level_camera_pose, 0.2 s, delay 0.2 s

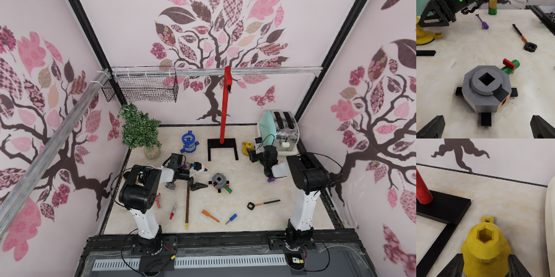R 261 831 617, -30 39 87, 95 1 32, 45. L -25 819 417, 93 37 3, 3 1 -100, 87. Camera 894, -1 76 65, 100 1 0
R565708404470539587595501532045 L494705354593537503503501400087

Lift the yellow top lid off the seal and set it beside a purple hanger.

R564714411473539588596501529045 L494705354593537503503501400088
